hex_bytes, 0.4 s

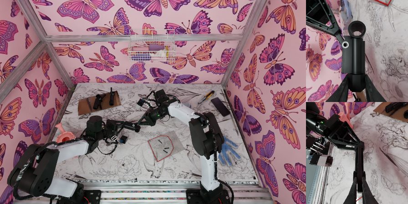R -76 761 461, -82 55 -13, 16 45 88, 8. L -178 786 461, 62 46 64, -22 88 -42, 30. Camera 884, 0 78 62, 100 1 0

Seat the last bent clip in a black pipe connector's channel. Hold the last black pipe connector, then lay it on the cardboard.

80680F80980A8157F5FFF80380F7FA7F58007FBFFF
